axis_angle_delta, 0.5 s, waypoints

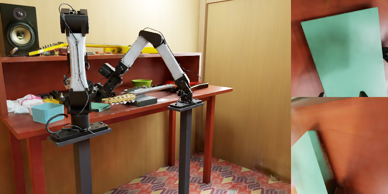R 372 20 13, 20 65 -73, 1 -74 -67, 0. L 312 119 54, 33 -30 -90, 22 -90 38, 42. Camera -748 692 312, 71 -67 -21, -68 -73 0

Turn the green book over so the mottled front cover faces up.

right position: -0.6 -0.5 0.6; rotation: 0.04 0.42 0.91 7.1
left position: -1.4 -0.2 -1.4; rotation: -0.99 -0.16 0.06 10.5; gripper: 4.1
